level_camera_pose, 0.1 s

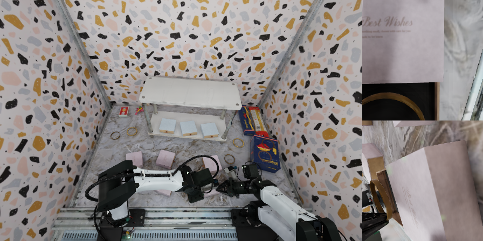R 201 823 240, -82 56 10, 55 82 -12, 2. L 93 814 218, 30 95 5, 24 -2 -97, 4. Camera 870, 1 77 64, 100 -2 0
R550706310418556510555582488002 L523703305530595505524498403004

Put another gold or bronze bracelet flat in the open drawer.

R554712308426566510564574480003 L523707305530595505524497403000
